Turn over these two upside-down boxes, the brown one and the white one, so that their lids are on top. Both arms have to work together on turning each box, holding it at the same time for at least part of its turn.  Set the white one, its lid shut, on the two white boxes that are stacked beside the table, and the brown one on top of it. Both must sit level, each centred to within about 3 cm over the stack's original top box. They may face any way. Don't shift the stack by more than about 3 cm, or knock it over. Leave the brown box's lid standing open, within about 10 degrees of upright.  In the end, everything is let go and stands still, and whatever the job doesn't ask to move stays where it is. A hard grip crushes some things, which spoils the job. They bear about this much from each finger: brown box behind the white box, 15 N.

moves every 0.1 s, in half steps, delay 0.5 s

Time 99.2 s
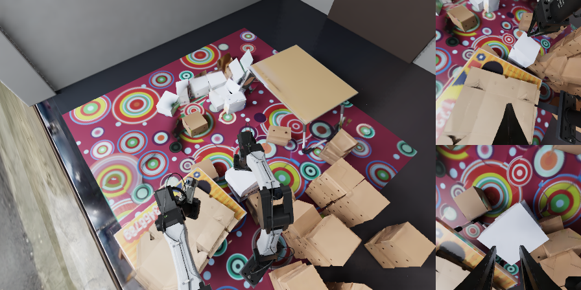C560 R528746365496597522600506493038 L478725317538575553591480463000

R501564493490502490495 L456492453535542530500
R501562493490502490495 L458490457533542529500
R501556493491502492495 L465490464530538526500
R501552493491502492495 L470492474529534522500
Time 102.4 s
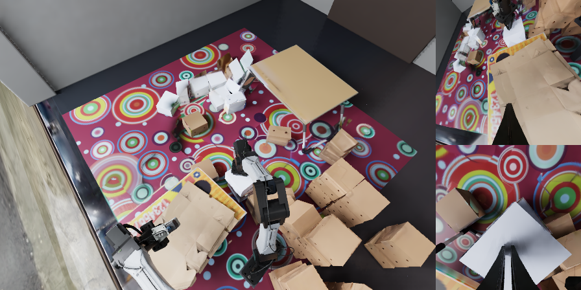C560 R528761365502597522599501484011 L453724296543565563554537424000

R461470457
R443464444
R458466452
R461472454506504503500
R459476453509506503500
R447480442509504503500
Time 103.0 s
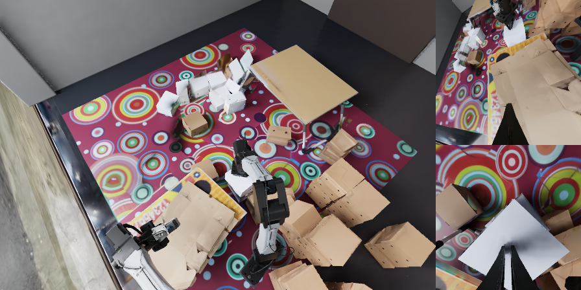C560 R528761363503598519599500484011 L453724296543565563554537424000

R461494466509504503500
R480506489510506504500
R497508506510506504500
R509512505507506501500
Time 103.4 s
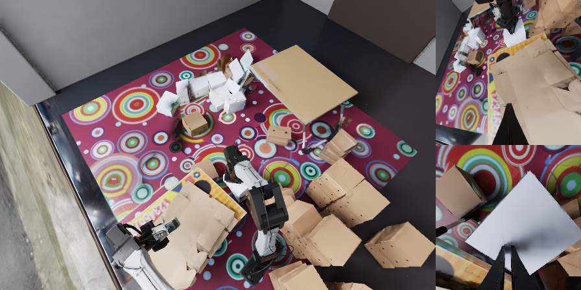C560 R520761353504599515599498486011 L453724296543565563554537424000

R516506509
R524500515
R526498519
R529494522
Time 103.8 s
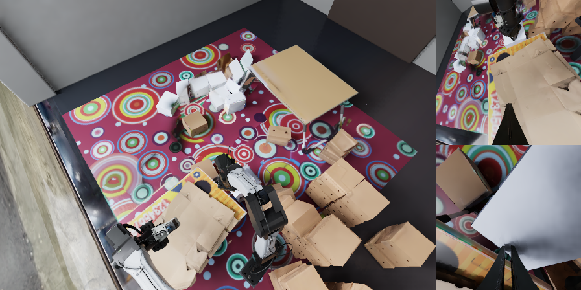C560 R513764347503599517599499486011 L453724296543565563554537424000

R529492525
R526490528
R518488525504496501500
R509484522506496503500
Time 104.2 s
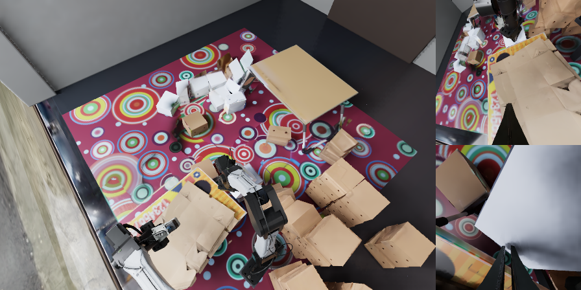C560 R514766347503598518599499485011 L453724296543565563554537424000

R498474517507496504500
R490466513507498504500
R486440509507498504500
R483416506507498504500
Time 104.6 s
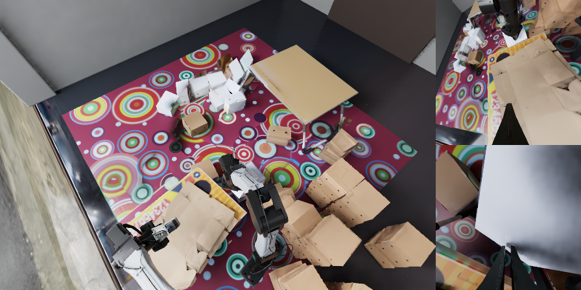C560 R518767348505599516599498483011 L453724296543565563554537424000

R479416519514498505500
R477426533520500508500
R485444530517500508500
R489454523514502505500
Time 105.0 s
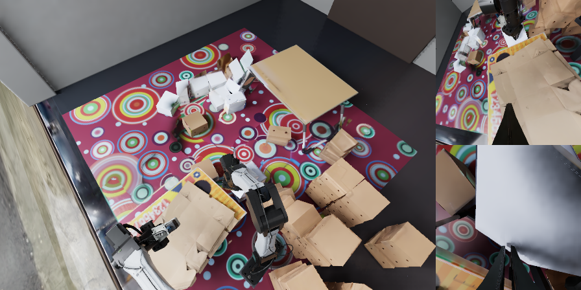C560 R519767348505599514599497484011 L453724296543565563554537424000

R491454521514500505500
R491454521514500505500
R492460520511500505500
R495472514509500503500
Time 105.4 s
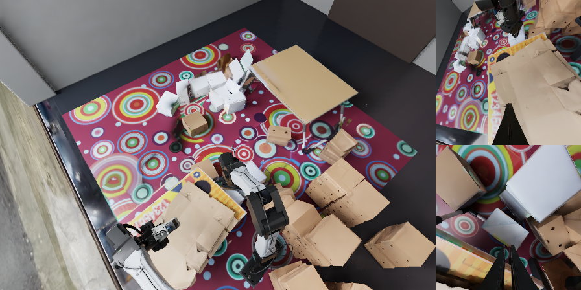C560 R517763347506599513599496485011 L453724296543565563554537424000

R499490504
hold
hold
hold
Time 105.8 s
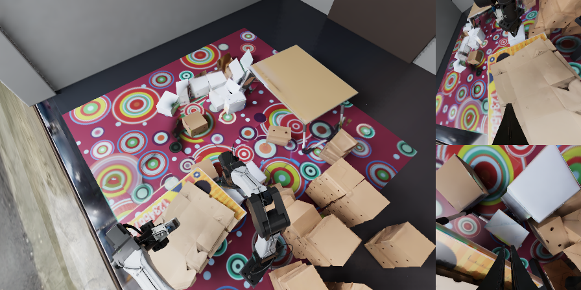C560 R517759348504599516599498484011 L453724296543565563554537424000

R486482517499494504540
R471464536496488510540
R455456562496478518540
R450472571491468524540
R467506541486472517529
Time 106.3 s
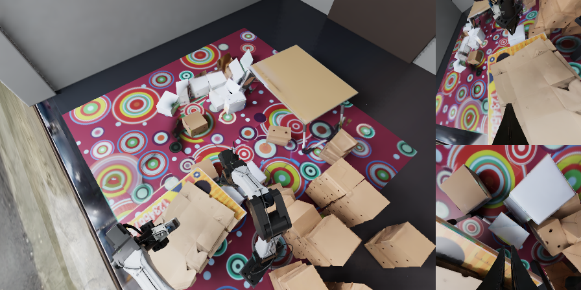C560 R516757350504598519599500484011 L453724296543565563554537424000

R470520543485470522510
R465522552484466523500
R470522549488472522500
R467528549486468523500
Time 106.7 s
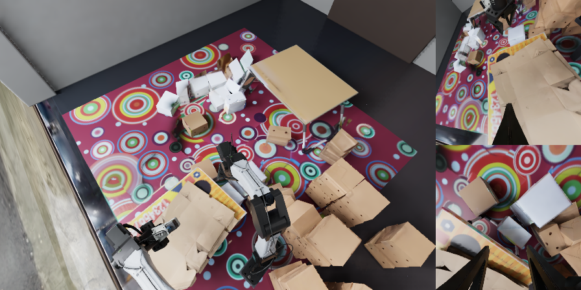C560 R511747356498598521599505489070 L453724296543565563554537424000

R465530555487464526500
R470532549489470523500
R470538549488468524500
R465538555485464527500
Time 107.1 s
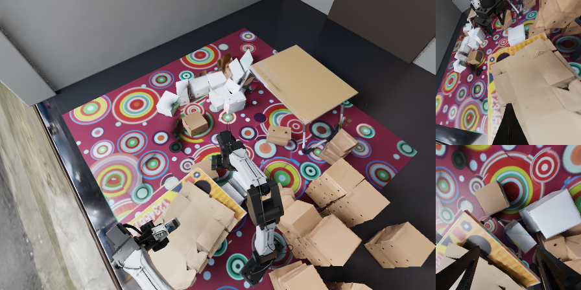C560 R506745365487598516599513502090 L453724296543565563554537424000

R470534552491472524500
R470548552489470526500
R468550555488466527500
R473546549492472526500
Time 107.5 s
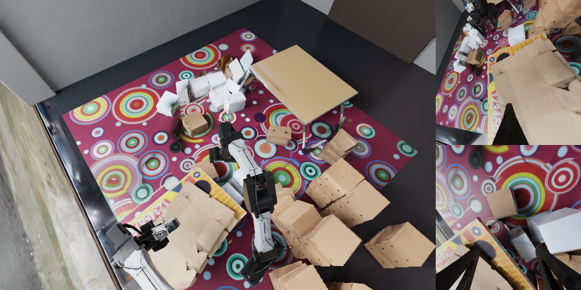C560 R502746373476597510596522514090 L453724296543565563554537424000

R483560533498474526500
R489558517499476524500
R488556519502476527500
R488564522502476527500
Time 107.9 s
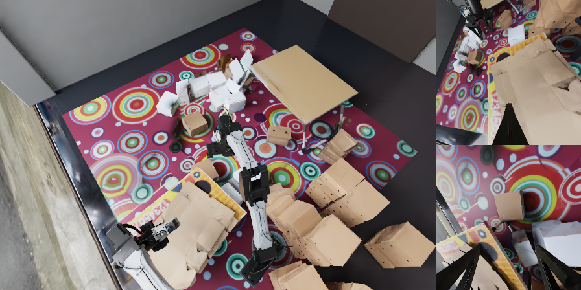C560 R497747382467594501591532526090 L453724296543565563554537424000

R493588510497470530500
R497606500492464531500
R501592493492472526500
R501590490491482519500
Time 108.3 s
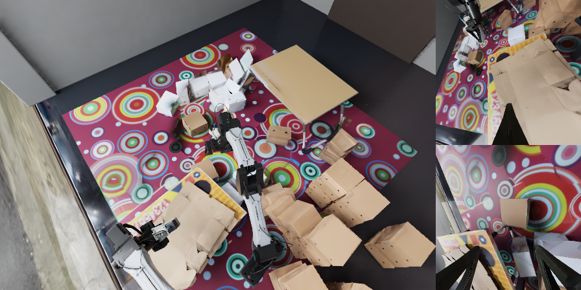C560 R494752387458591496584540536090 L453724296543565563554537424000

R501578487490490513500
R502584486488494510500
R505584480483496506500
R506584479483498506500
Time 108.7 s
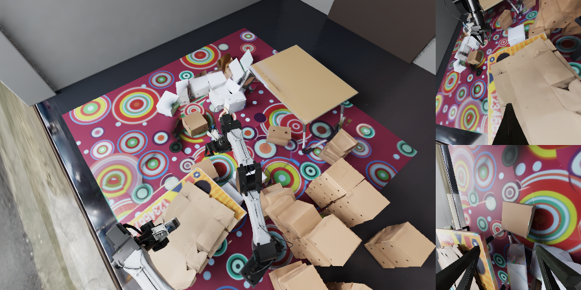C560 R492761389450586491574548547090 L453724296543565563554537424000

R507580481485498505500
R507576481485498505500
R507570481486498506500
R507568484486498506500
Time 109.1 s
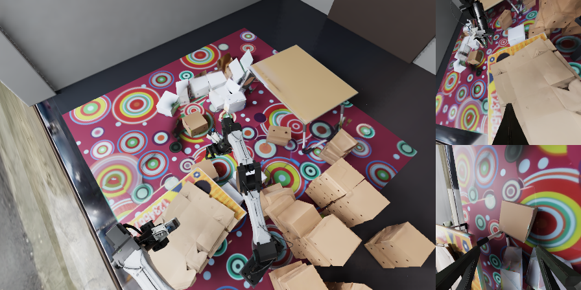C560 R492766389448585489570550551090 L453724296543565563554537424000

R507566484486500506500
R507566484486500506500
R508562486487500505500
R507556487489500506500
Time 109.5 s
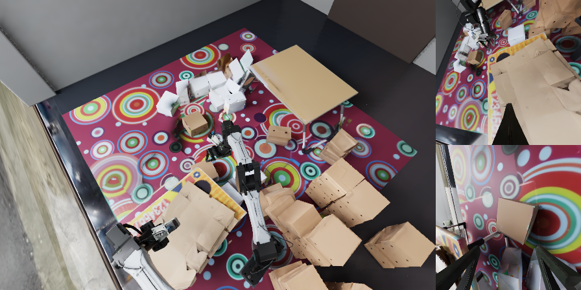C560 R492772388448584486570551549090 L453724296543565563554537424000

R507554487489500506500
R507550487490500507500
R507548487490500507500
R507548484489500506500
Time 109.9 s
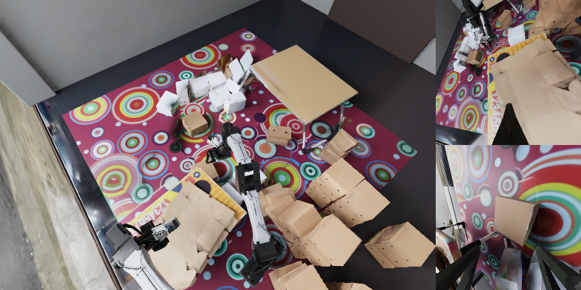C560 R493775387449584484571552548090 L453724296543565563554537424000

R507542487489500506500
R504540487490498505500
R504530490493500504500
R503508500
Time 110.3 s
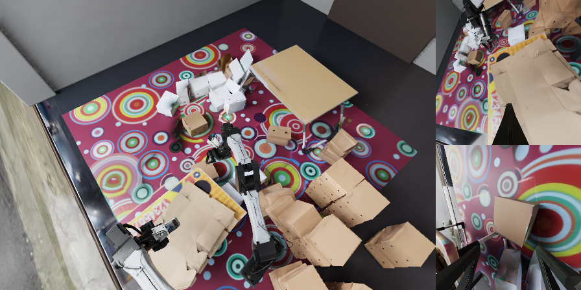C560 R493777387449584485570552549090 L453724296543565563554537424000

R502488504
R499484504
R499486504
R499486504
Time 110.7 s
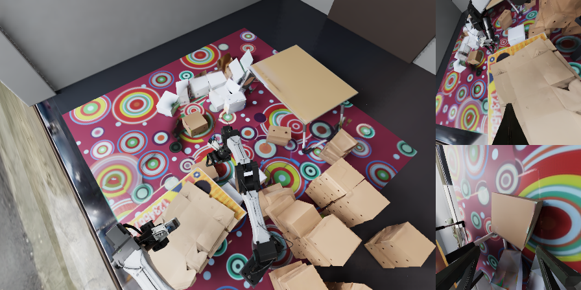C560 R493782385448583480569555546090 L453724296543565563554537424000

R499486504
R499486504
R499486504
R499488504
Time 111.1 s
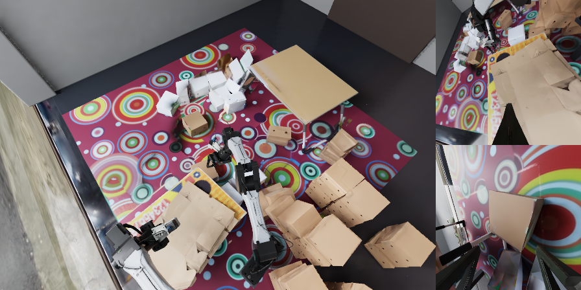C560 R493784385446582479569557545090 L453724296543565563554537424000

R499488504
R504506493503512500500
R511526480501526501500
R512544473494524500500
R511556474486518498500
R507570487487512499500
R504574490490508499500
R507578481486506498500
R508588471483504498500
R508592471483504498500
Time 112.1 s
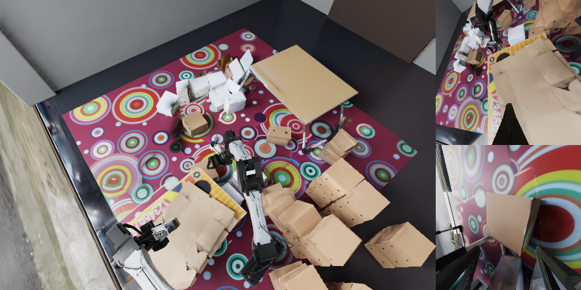C560 R494787384444582488571555544090 L453724296543565563554537424000

R508586474483504498500
R508582474483504498500
R506576479486504498500
R505570483489504497500
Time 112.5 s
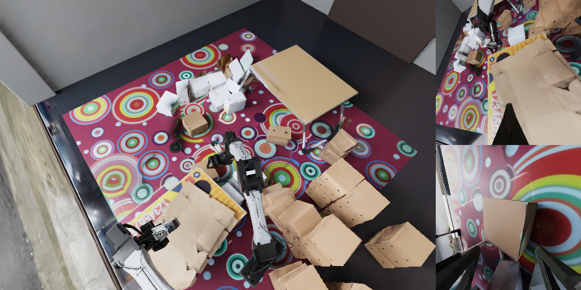C560 R493789386443582491572554544090 L453724296543565563554537424000

R504560487490504499500
R505562486490504499500
R505566486490504499500
R505562486490504499500
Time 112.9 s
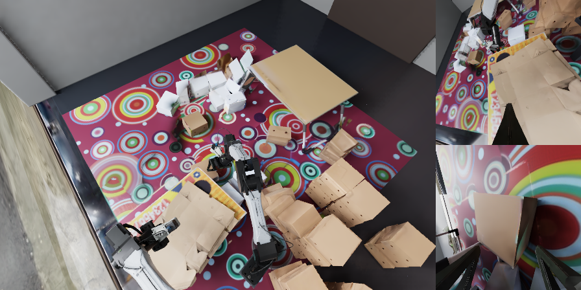C560 R494795384444582489572555542090 L453724296543565563554537424000

R504556484490504499500
R505550486490504499500
R505550486490504499500
R505550483489504497500
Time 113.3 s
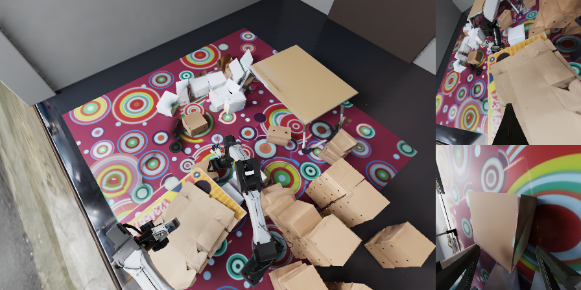C560 R494797384444582489572555542090 L453724296543565563554537424000

R505550483489504497500
R505544486490504499500
R504526493494502500500
R503512500
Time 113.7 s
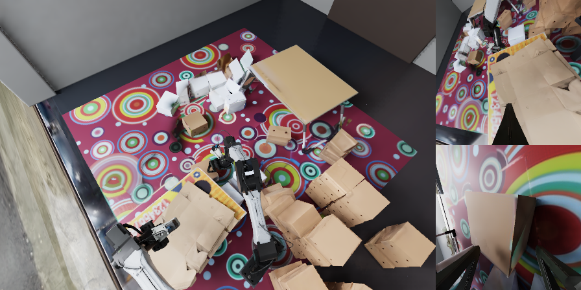C560 R494799384444582489572555542090 L453724296543565563554537424000

R503512500
R504512498
R506512497
R505510494
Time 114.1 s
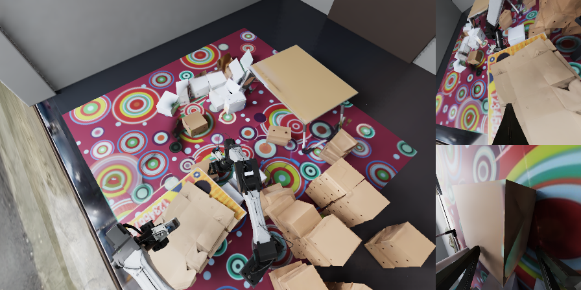C560 R494803382443581486572557539090 L453724296543565563554537424000

R505510494
R505510494
R507510496
R505510494
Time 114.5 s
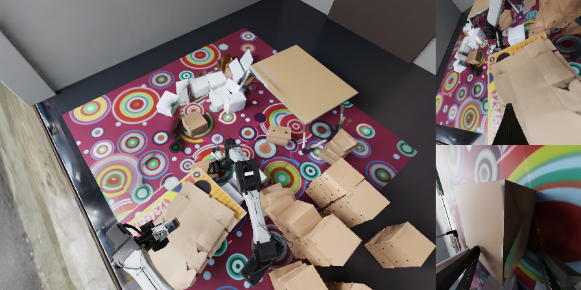C560 R494803383442580487571558539090 L453724296543565563554537424000

R505508494
R505512494
R505516494
R514516511498508496500
R522516526497516494500
R528514540497524494500
R538514550498528493500
R545514554500530492500
R551514557501530490500
R555514555500530489500
R555514552498530490500
R558514549498530490500
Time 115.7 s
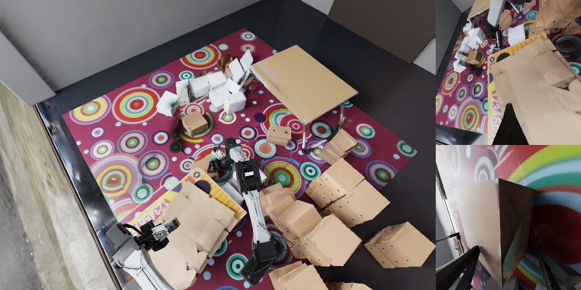C560 R494803386440579488573560534091 L453724296543565563554537425000

R558514547498530490500
R562516545498528490500
R563516544498528490500
R566516538498526490500
